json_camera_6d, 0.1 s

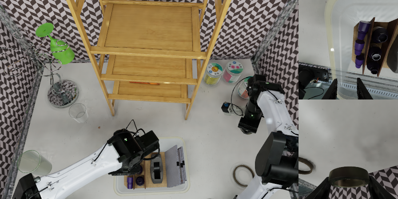R 406 107 897, 18 56 81, 50 -76 42, 62. L -95 243 771, -18 47 87, 98 1 19, 32. Camera 941, -1 -47 -88
{"right": {"position": [0.406, 0.107, 0.897], "rotation": [-0.848, -0.325, 0.419, 0.498, -0.759, 0.420], "gripper": 0.062}, "left": {"position": [-0.095, 0.243, 0.771], "rotation": [-0.077, -0.884, 0.460, 0.981, 0.014, 0.192], "gripper": 0.032}}

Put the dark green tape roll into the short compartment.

{"right": {"position": [0.366, 0.105, 0.877], "rotation": [-0.886, -0.337, 0.318, 0.451, -0.785, 0.424], "gripper": 0.059}, "left": {"position": [-0.121, 0.222, 0.761], "rotation": [-0.107, -0.904, 0.413, 0.981, -0.029, 0.191], "gripper": 0.031}}
